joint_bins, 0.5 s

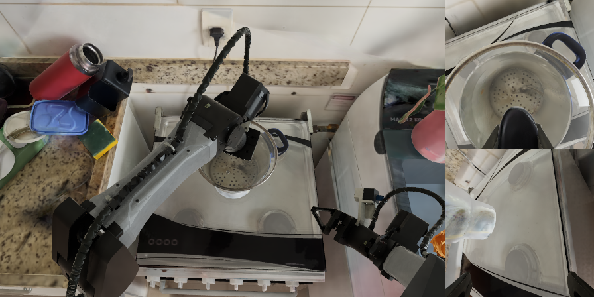R joints -36 87 20 -1 -55 -6, 263 -251 20, 66 53 -53, 0 -71 -71, 93. L joints -35 110 103 -59 -6 -13, 382 -21 173, 39 -15 -91, -36 -93 0, 33. Camera 35 -4 779, 48 2 -88, 3 -100 -1

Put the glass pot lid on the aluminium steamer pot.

128 128 128 128 128 128 255 128 129 128 128 127 127 62
